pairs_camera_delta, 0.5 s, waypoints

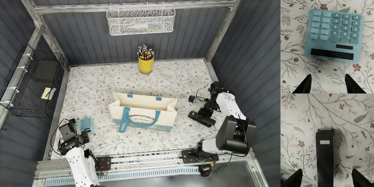R 375 120 941, -10 47 88, 54 -72 45, 79. L -345 256 900, -18 12 98, 93 -32 21, 56. Camera 946, -1 -53 -85

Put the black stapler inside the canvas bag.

R: position x=-1 y=+5 z=+1 rotation rx=-1.0 ry=+0.4 rz=-0.2 grip=-1 | L: position x=+0 y=+10 z=+15 rotation rx=+2.1 ry=+3.6 rz=+5.6 grip=+1
